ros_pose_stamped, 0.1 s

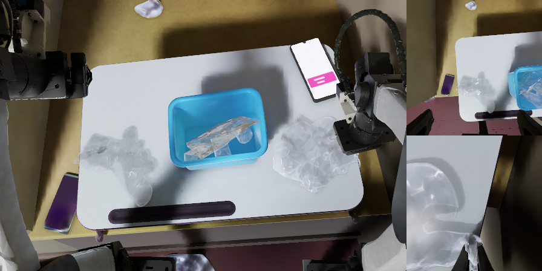R 273 -244 16, 0 -2 -100, 24 -97 2, 11. L 284 277 313, 48 0 -88, 1 -100 1, 93. Camera -37 -19 862, 37 10 -92, 3 -99 -10
right_pose: {position: {x: 0.2734, y: -0.2440, z: 0.0164}, orientation: {x: 0.993, y: 0.121, z: 0.000, w: 0.009}}
right_gripper: {position: 0.0108}
left_pose: {position: {x: 0.2842, y: 0.2768, z: 0.3130}, orientation: {x: 0.969, y: 0.009, z: 0.245, w: 0.003}}
left_gripper: {position: 0.0932}

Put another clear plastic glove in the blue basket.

right_pose: {position: {x: 0.2733, y: -0.2438, z: 0.0189}, orientation: {x: 0.992, y: 0.123, z: -0.001, w: 0.009}}
right_gripper: {position: 0.0000}
left_pose: {position: {x: 0.2841, y: 0.2768, z: 0.3131}, orientation: {x: 0.969, y: 0.009, z: 0.245, w: 0.004}}
